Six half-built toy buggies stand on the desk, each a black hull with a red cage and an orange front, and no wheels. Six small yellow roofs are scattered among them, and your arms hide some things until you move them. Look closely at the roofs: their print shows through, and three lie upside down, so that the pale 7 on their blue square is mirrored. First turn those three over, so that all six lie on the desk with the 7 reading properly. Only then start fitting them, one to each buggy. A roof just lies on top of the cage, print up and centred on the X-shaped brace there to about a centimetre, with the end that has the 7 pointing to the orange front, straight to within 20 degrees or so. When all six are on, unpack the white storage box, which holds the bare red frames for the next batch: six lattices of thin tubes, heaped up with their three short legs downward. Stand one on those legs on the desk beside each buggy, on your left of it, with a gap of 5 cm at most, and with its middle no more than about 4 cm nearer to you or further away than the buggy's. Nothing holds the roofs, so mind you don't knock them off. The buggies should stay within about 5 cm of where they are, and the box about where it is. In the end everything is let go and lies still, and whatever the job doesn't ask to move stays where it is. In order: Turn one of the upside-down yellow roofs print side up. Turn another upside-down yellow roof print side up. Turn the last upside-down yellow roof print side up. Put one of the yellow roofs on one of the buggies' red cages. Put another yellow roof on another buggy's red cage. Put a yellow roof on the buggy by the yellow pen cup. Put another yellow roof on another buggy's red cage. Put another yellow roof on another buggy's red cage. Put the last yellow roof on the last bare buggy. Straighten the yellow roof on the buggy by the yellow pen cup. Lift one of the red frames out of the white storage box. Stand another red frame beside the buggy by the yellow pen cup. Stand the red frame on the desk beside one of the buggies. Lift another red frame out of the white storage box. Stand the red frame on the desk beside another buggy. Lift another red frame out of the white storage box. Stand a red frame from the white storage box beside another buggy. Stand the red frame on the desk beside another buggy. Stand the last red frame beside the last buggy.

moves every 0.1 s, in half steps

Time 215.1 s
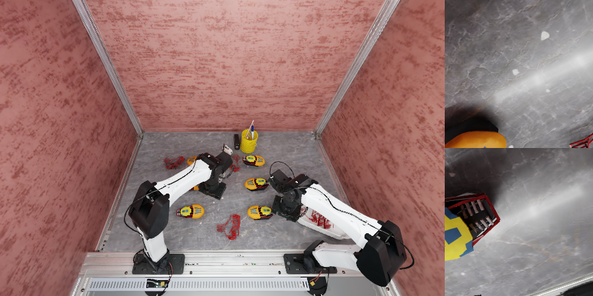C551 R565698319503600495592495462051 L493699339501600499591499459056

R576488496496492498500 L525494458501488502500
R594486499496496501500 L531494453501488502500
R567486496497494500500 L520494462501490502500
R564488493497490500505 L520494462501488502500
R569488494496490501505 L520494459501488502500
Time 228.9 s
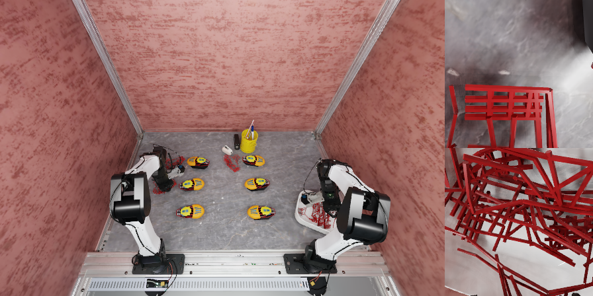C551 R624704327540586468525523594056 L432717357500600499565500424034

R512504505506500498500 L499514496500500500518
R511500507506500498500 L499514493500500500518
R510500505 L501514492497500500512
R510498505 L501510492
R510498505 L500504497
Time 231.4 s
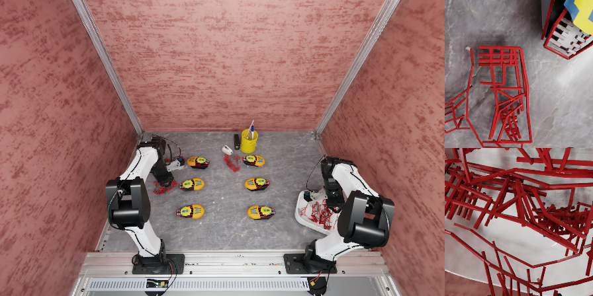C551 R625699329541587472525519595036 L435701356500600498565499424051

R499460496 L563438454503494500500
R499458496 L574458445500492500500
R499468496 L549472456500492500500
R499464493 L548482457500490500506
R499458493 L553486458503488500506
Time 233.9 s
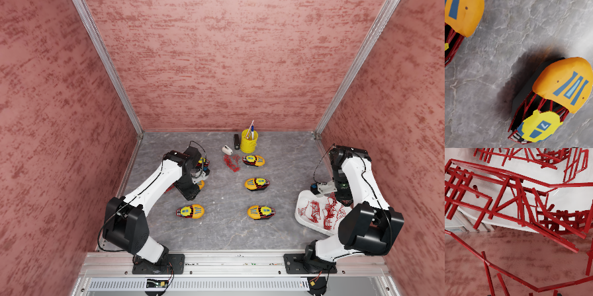C551 R626679328544586476526514596036 L466692337500600499569499427056

hold
hold
hold
hold
R476496521510498499500
R451492539521498498500
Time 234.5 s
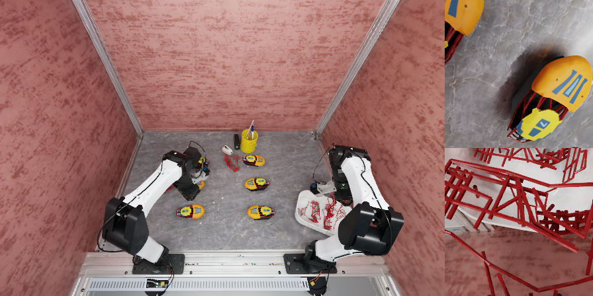C551 R624678330545586477526512596036 L466692337500600499569499427056

R450492540521498498500
R441492542528502500500
R437494543531506503500
R422494550538504505500
R444496539531506505500
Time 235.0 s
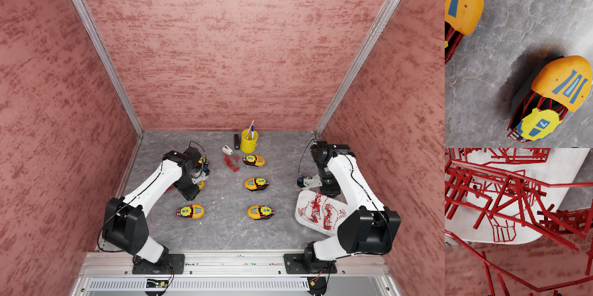C551 R612676337548588492521497598036 L466692337500600499569499427056

R440500538531506508500
R434502540535506510500
R415504548539504512500
R434504540532504513500
R435510534531506515500
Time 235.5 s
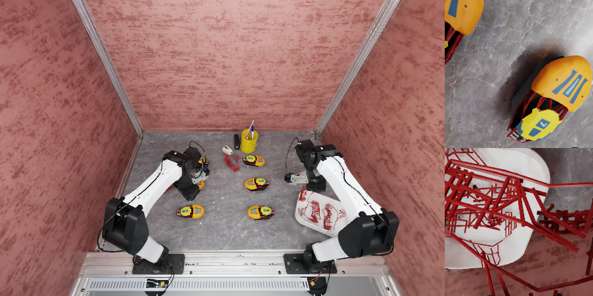C551 R600676342546589506520483596036 L466692337500600499569499427056

R428514532533506517500
R408516533538504520500
R427516525528504518500
R429518521527506522500
R423520521528506524500
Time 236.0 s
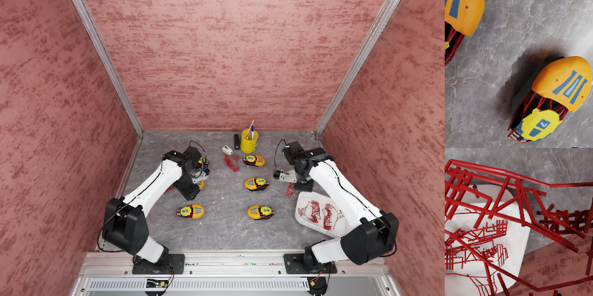C551 R586677346539590521522468592036 L466692337500600499569499427056

R405522518530502527500
R425518516525504523500
R425516514525506526500
R418518509525506529500
R400520503526502533500
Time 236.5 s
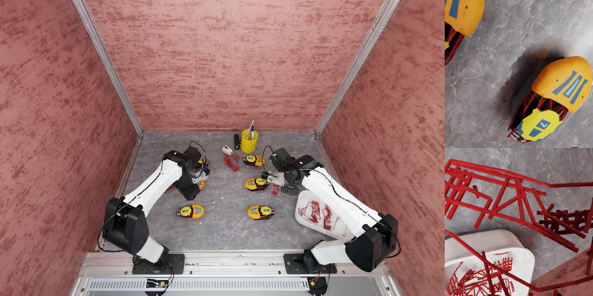C551 R572679345529590533524459588036 L466692337500600499569499427056

R423516505522502529500
R423516505520504533500
R418518499520504536500
R399520492519502539500
R421514496517502533500
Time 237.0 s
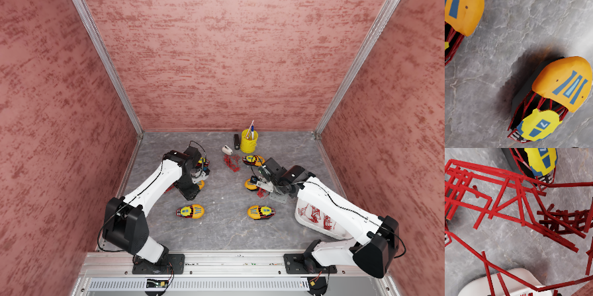C551 R558681342516589542529455585036 L466692337500600499569499427056

R422514495516504534500
R420516489515504540500
R403520478515500542500
R422514488513500537500
R423514486510502539500
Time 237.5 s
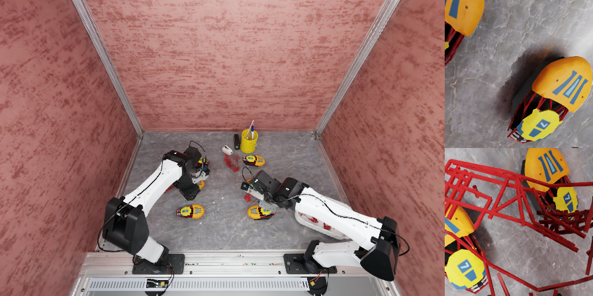C551 R547684337503588547533454583036 L466692337500600499569499427056

R419516479508502543500
R411522466508498546500
R405524459506498550500
R407524458503498553500
R407524458501498554500
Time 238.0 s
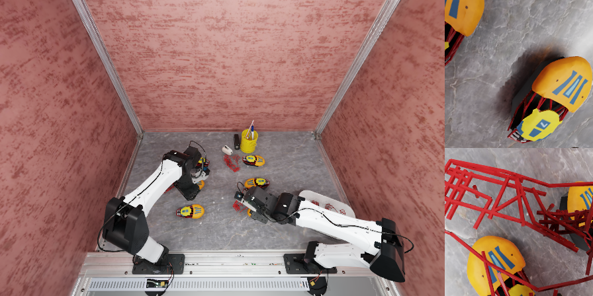C551 R535691327485586549539460583036 L466692337500600499569499427056

R409524454498498554500
R410522453496498554500
R416518456494498552500
R430508473496500545500
R437502478495500541500
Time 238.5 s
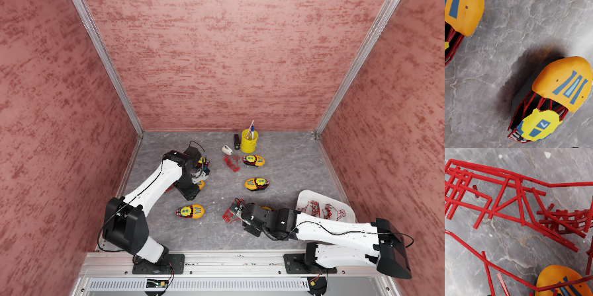C551 R526697318467583546544471585036 L466692337500600499569499427056

R441500479495498538500
R444502474494496536500
R451502476494496534500
R455498481496498529500
R456496485496498527500
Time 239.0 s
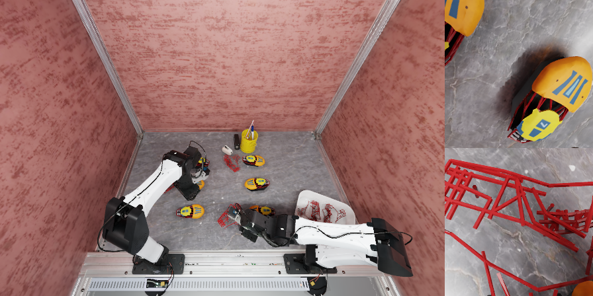C551 R521700314459581543546477586036 L466692337500600499569499427056

R459494485496496527500
R463500487497496524500
R466502484495496522500
R464498486497496521500
R468496490498498520500
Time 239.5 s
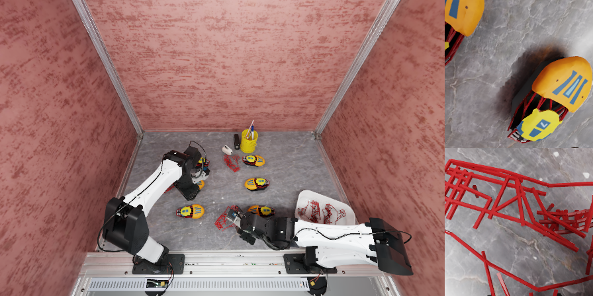C551 R519701311454579541546482587036 L466692337500600499569499427056

R472496495499498517500
R476496497497498515500
R477496498499498514500
R479498497499498514500
R480498498499498514500
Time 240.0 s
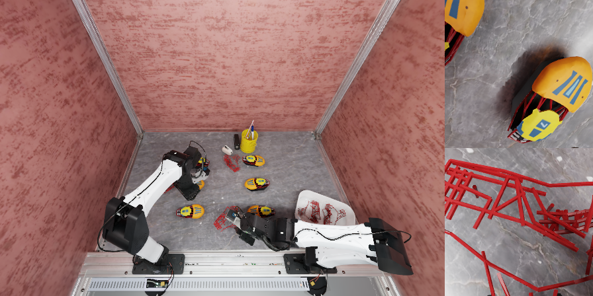C551 R518701311452578540547484587036 L466692337500600499569499427056

R480496498499498511500
R482492500501498510500
R486490502502498509500
R491496502
hold
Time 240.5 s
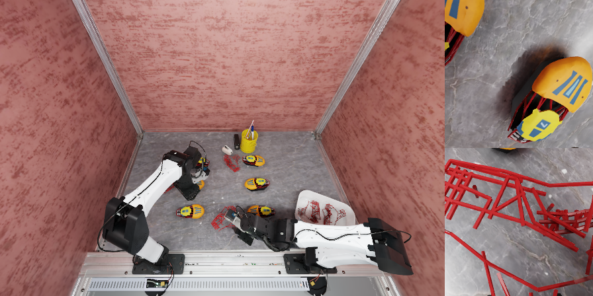C551 R515700311447575540547486587036 L466692337500600499569499427056

hold
hold
R503502500
R503502500
R503502500
R503502500
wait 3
R504530499
R504560499
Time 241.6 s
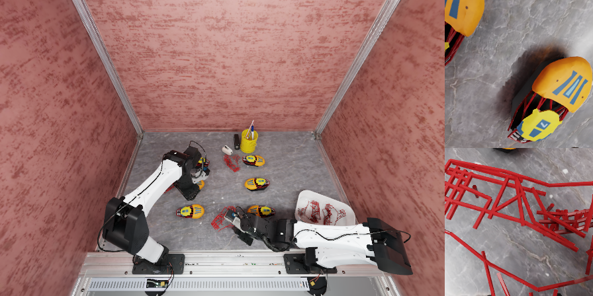C551 R516703311448576540546486588036 L466692337500600499569499427056

R504574499
R496564501
R483536504502502512500
R474520506504502515500
R475512505503502513500
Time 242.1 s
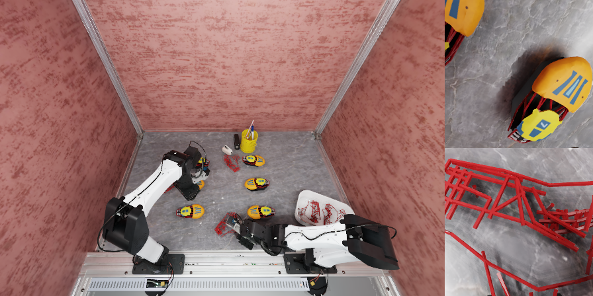C551 R518717310452579539545485588036 L466692337500600499569499427056

R480510504503502513500
R488510505502502509500
R494512502
R497510500
R500508500
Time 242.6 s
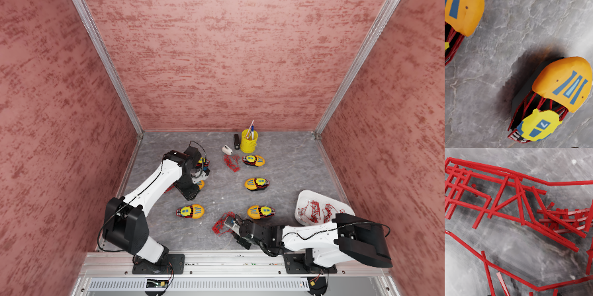C551 R515718311447575540546486587036 L466692337500600499569499427056

R504508499499502498521
R504508499499502498521
R504508499499502498514
R502504499
R502504499
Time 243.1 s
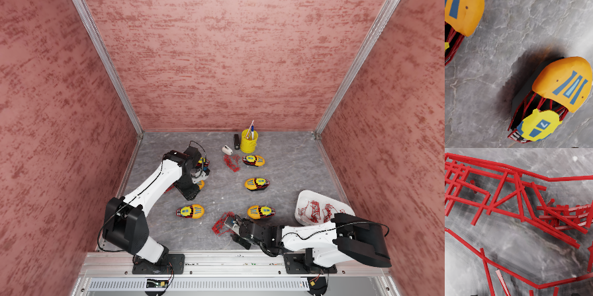C551 R516719311448575540546486587056 L466692337500600499569499427056

R502504499
R503502500
R503502500
R504492499
R506482498
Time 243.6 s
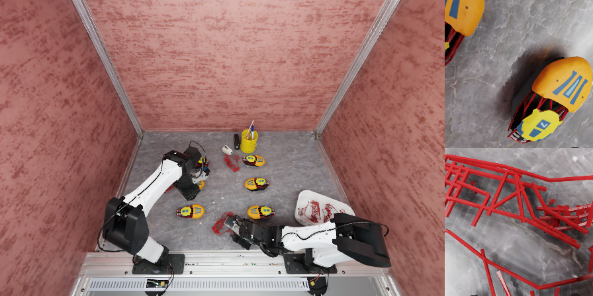C551 R516719311448575540547486587056 L466692337500600499569499427056

R507464496
R507444496
R503416497
R497394500
R497418500
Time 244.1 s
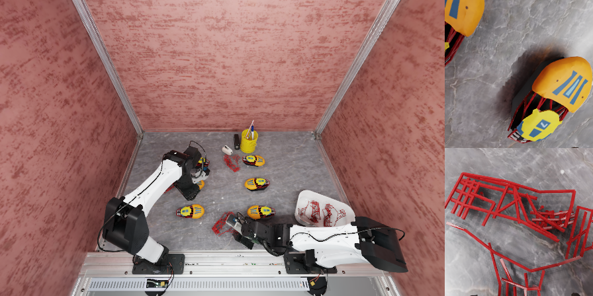C551 R517708309447575540547486587056 L466692337500600499569499427056

R504422499
R513424497
R510422497
R521426524505504490500
R541448549510508478500
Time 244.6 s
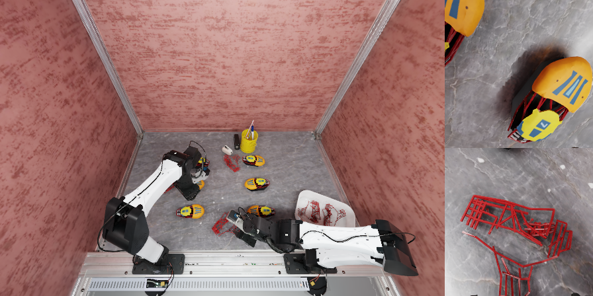C551 R518697310450576540547485587056 L466692337500600499569499427056

R545466553511508473500
R554470561513508466500
R559472563512504461500
R552472558511504467500
R558472559510502465500
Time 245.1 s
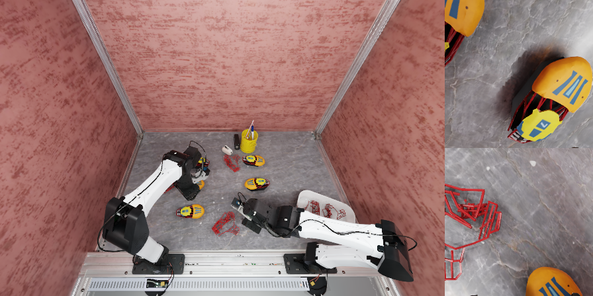C551 R527694321469582547549471582056 L466692337500600499569499427056

R566474557508502459500
R558474550506500464500
R566474554503502463500
R574478550500500460500
R568478547499500464500
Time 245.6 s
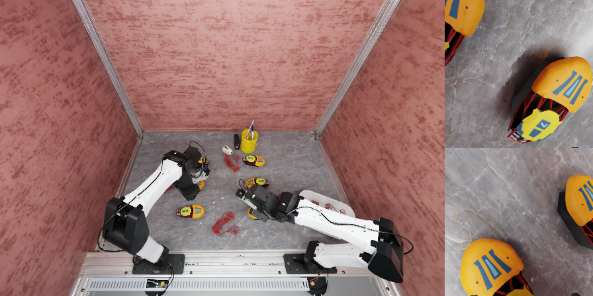C551 R539692332490587549544460580056 L466692337500600499569499427056

R573480543496498461500
R579480541493498461500
R575480536493498464500
R581480534489498465500
R585480530485496463500
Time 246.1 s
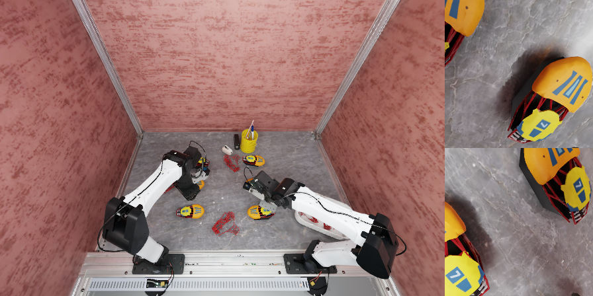C551 R552692340510589544537456582056 L466692337500600499569499427056

R580480527486496468500
R585480520482496466500 L512502492
R588480514479494466500 L521504488
R583480514479494468500 L525504484
R589480509474494469500 L530506480
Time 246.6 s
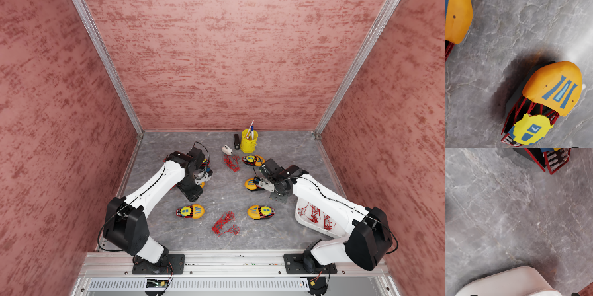C551 R566691345526590535532458585056 L469692336500600499567500426056

R592480503470494471500 L533508474500494500500
R585480501472494474500 L532510473498492501500
R588480496468494475500 L537512469498492501500
R593482489464494476500 L537514466498490501500
R585480489466494479500 L535514467498492501500
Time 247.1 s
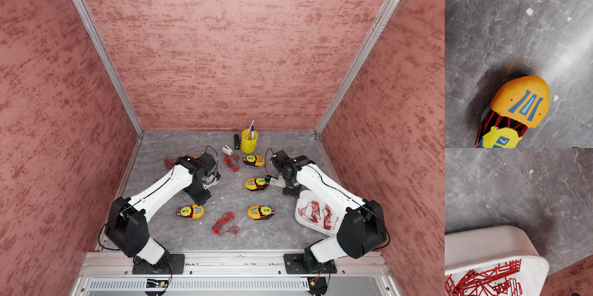C551 R584691347541590518527470591056 L478693332500600500567500426056

R589482482463494481500 L535514467498490501500
R589480475459492482500 L538514468498490501500
R580480474461492485500 L534516469497490503500
R585482467457494486500 L537518469497492503500
R587484460454492489500 L537520469497490503500
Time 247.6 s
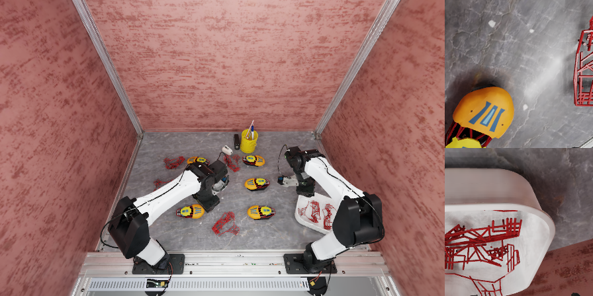C551 R599691346548587500526486595056 L487694326501600500568500427056

R577486461457494492500 L532518473497490503500
R578488455456494495500 L536516472497492503500
R572488455456492498500 L536514475497490503500
R568488456457492499500 L536512477498492501500
R548484464466492500500 L527506485500492500500
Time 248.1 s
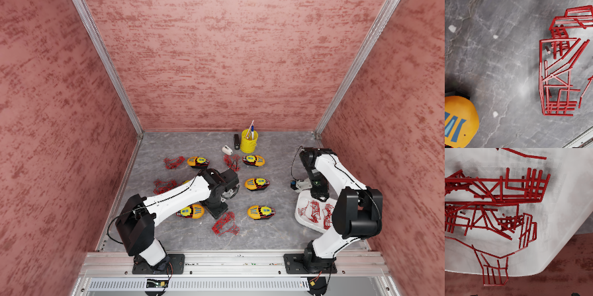C551 R613693341551584482527504596056 L494696321499600498569500428056

R538484468470492502500 L523502491502492499500
R534482469471494503500 L520500493502492499500
R533484467471496503500 L522502492
R533484467474496504500 L519502492
R527484470477496504500 L516502494
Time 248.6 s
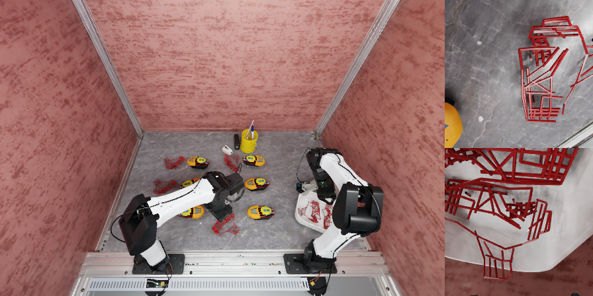C551 R619694338550582473526515595056 L499697318499600499571500429056

R522482471477496504500 L515502496
R521484472477496504500 L512502495
R521484472477496504500 L512502495
R521482472479498502500 L512502495
R515480474481498503500 L510502497
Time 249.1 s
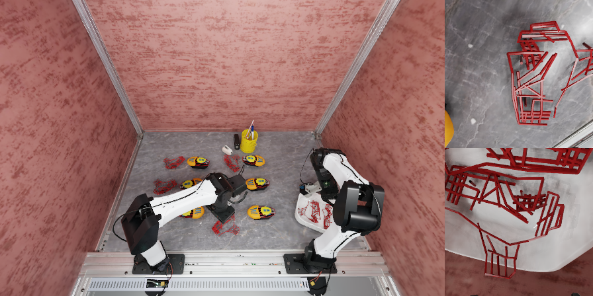C551 R623694336549581468526521594056 L501697317499600499571500430056

R510480478484496503500 L506500498
R506480479487496503500
R506480479487498503500
R504480481487498503500
R504480481487498503500
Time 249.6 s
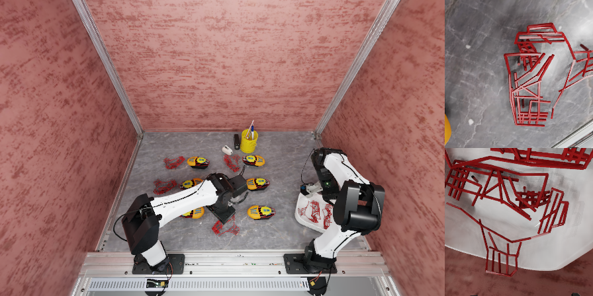C551 R624694336549581467525523594056 L501697317500600499571500430056

R503482482488498502500
R501488483490498501500
R500492487493500501500
R499496493
hold
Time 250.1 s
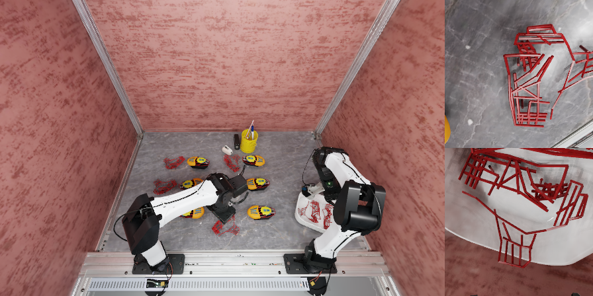C551 R624692333549579463524528593056 L501697317500600499572500430056

hold
hold
hold
R514516488508502506500 L503528500
R528530474515502511500 L504556499501496502500
R535542467520502514500 L503578497
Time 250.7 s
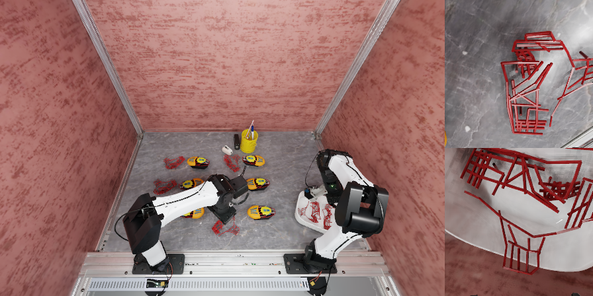C551 R627694329546580462526529592056 L502701317500600499572500431056

R531544474527498514500 L499588496500494503500
R523542493527494511500 L503576500
R518544503523492509500 L505564503
R515540511518494506500 L505552503
R512536511514494504500 L503546503
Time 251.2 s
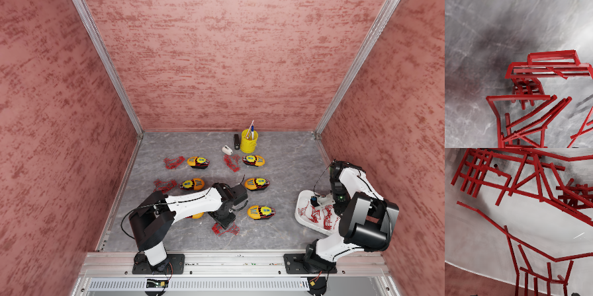C551 R632700324541585468525523594056 L502713316499600499573500432056

R508530512513496502500 L500538503
R506526510511496501500 L497534500
R505522509511498501500 L494530500
R504520507508498501500 L492528496
R501516507508498501500 L493522498
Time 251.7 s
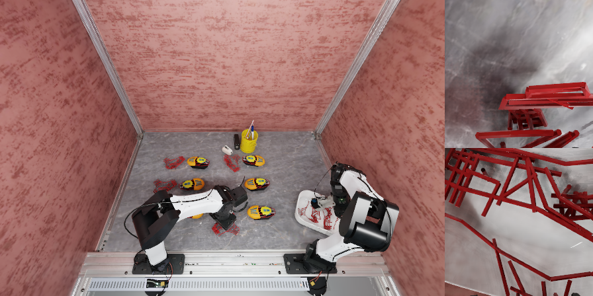C551 R634704324542586470524521595056 L503717317500600500574500432056

R499512508508498501500 L493516498
R498510507508500501494 L492514496498500504494
R498508507508500501494 L492512496498500504494
R497508505507500502489 L492510496500500503489
R497508505507500502489 L492508496498500501489
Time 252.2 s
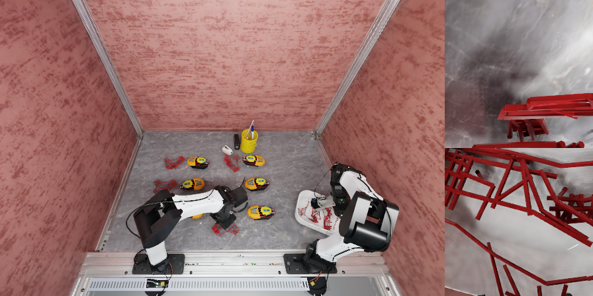C551 R634704324542586471523521595047 L503718317499600500574500432048

R498506504507500502489 L492506496498500501489
R498504504506500500489 L492506496498500501489
R500500503504500499489 L492506496498500501489
R498500501502500499489 L495504497498500501489
R498500501500500500489 L495504497498500501489
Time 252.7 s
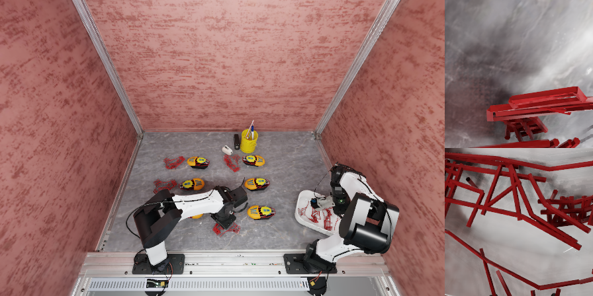C551 R634705324541587474523518596033 L503719317499600500574500432034

R500500500500500500494 L495504497498502501494
R500500500500500500494 L495504497498502501494
R500484500500500500494 L496494495498500501494
R500470500500500500504 L496484495498500501504
R500440500 L496466495
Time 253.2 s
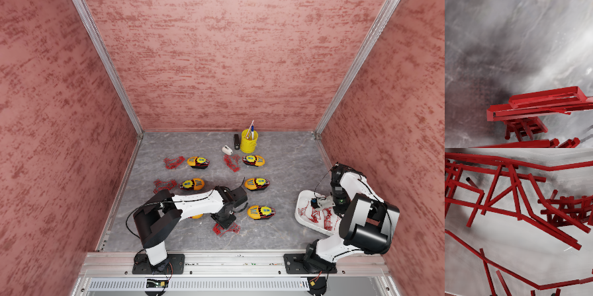C551 R634704324541587474523517596033 L503719317499600500574500432034

R500414500 L495448497
R499390498 L495422497
R497378490494500502500 L504400502
R480402507499506498500 L508394504503504495500
R464430525506512495500 L504400502502506496500
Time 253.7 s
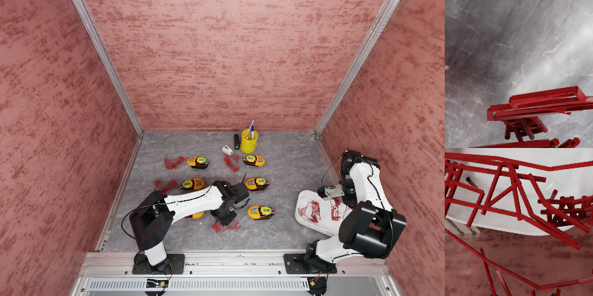C551 R635685328543588479524511596033 L503710317498600499573501432034

R454458539512516492500 L496412498502506499500
R447472552516520491500 L489418499500506500500
R448478560521524490500 L482418500502508499500
R449480561525526489500 L480418501502508496500
R445484562528528490500 L467426507502508496500
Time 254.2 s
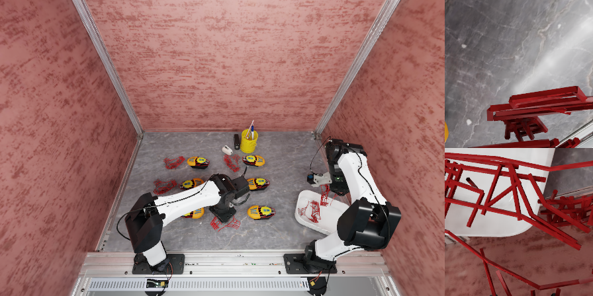C551 R624678340547587488531496595033 L501697316497600498571501429034

R442488562529530491500 L455434512502506496500
R441492560530528493500 L449444511502506496500
R438496560530528495500 L447454511502508496500
R434500558533530496500 L444464508502510496500
R434500561533528496500 L441476508502510499500
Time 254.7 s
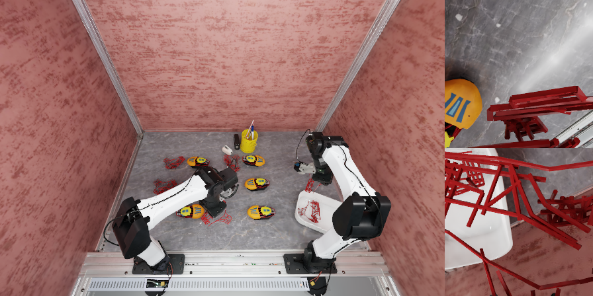C551 R612677351549587498541479589033 L493691319498600499570500428034

R428504558533530498500 L439482505500510500500
R427504559537530500500 L440482506502512499500
R428504558538530502500 L441482508503512497500
R424504556539528503500 L441482511502512496500
R420504557539528506500 L441482511503512497500
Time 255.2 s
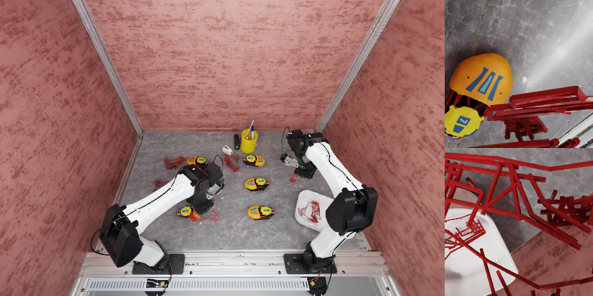C551 R596677360549587509552463577033 L479691321498600498567500426034

R420506554539528506500 L442484509503512497500
R415508551539528509500 L443484507503512497500
R413508545540530510500 L441484508503514497500
R413506545539528512500 L444484508502512499500
R410508542539528515500 L444484508502514499500
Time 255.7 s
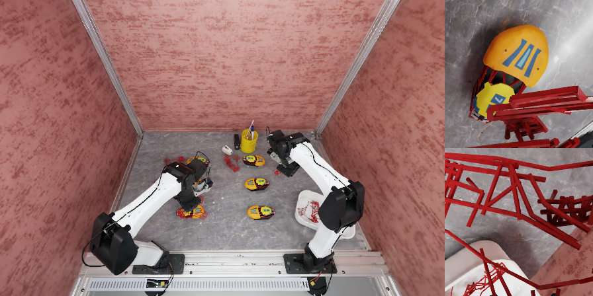C551 R579679365546587520563453562033 L468691324498600498565500424034

R410510539540528516500 L443486507502514499500
R411510534537528516500 L443486507503514497500
R405512530537528519500 L443484507503514497500
R404514529538530520500 L443484507503514497500
R407514526537528521500 L446486507502514499500
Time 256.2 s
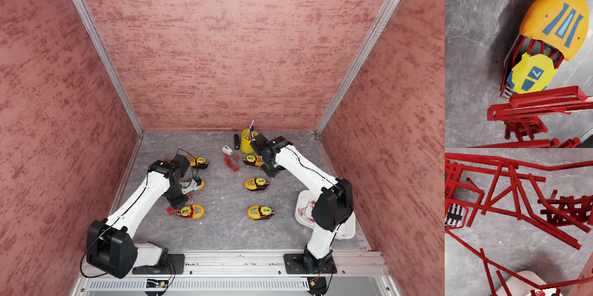C551 R562682367540587530574450546033 L456691326498600498562500422034

R406514522536528524500 L444488505502514499500
R406516519535528526500 L446490504502516499500
R408518518535528526500 L447490506503516497500
R405526512532528528500 L448494507503516497500
R406530506530528529500 L448498510505514496500
